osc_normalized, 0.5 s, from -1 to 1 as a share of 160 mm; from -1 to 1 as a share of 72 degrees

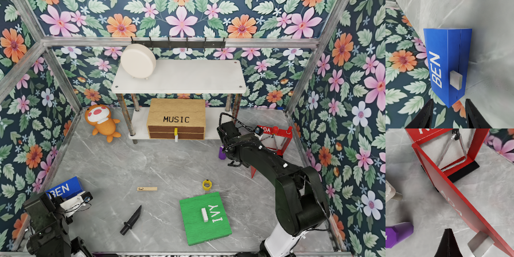R 372 -273 127, 45 -46 -76, -72 -69 0, 0. L 177 434 87, 61 42 -67, -56 -37 -74, 42. Camera -130 -44 883, 64 -1 -76, 0 -100 1

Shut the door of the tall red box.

[0.000, 0.000, 0.000, 0.000, 0.000, 0.000, 1.00, -0.001, 0.001, 0.000, 0.000, 0.000, 0.000, 0.11]
